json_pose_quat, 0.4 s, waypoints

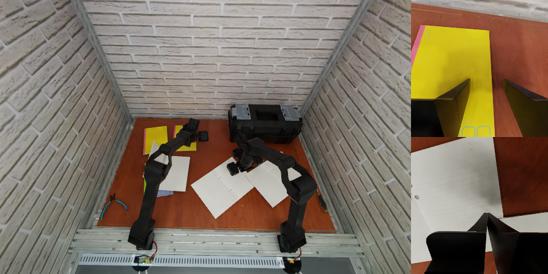R 339 -150 39, 5 3 -100, 41 -91 0, 0. L 567 126 34, 64 -6 -76, 4 -99 11, 48. Camera -122 52 890, 63 0 -78, 1 -100 1
{"right": {"position": [0.339, -0.150, 0.039], "rotation": [0.008, -0.977, -0.211, -0.028], "gripper": 0.000}, "left": {"position": [0.567, 0.126, 0.034], "rotation": [0.046, 0.938, 0.038, 0.341], "gripper": 0.048}}

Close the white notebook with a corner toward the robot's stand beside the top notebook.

{"right": {"rotation": [0.008, -0.977, -0.212, -0.028]}, "left": {"position": [0.567, 0.124, 0.044], "rotation": [0.046, 0.937, 0.039, 0.343]}}
